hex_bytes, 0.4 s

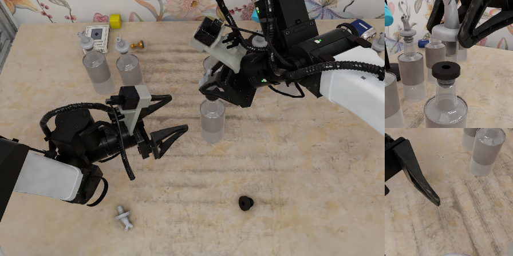R 8 504 407, -73 62 28, 35 0 94, 31. L -60 562 379, 91 1 42, 42 -1 -91, 74. Camera 705, -4 85 52, 100 4 0

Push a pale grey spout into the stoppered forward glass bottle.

71781385382B794894DF58067FB7FD8008008002F1
